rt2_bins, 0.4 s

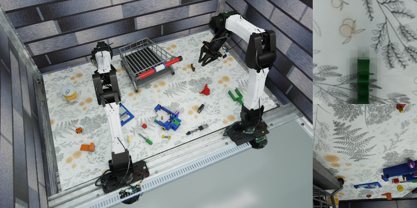R 344 -227 163, -5 56 -83, -100 -1 5, 28. L 554 238 17, 25 8 -97, 35 -94 2, 8. Camera -344 303 955, 55 -22 -81, -38 -92 0

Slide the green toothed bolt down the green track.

0 128 132 120 128 128 128 181 120 125 163 132 114 117 247
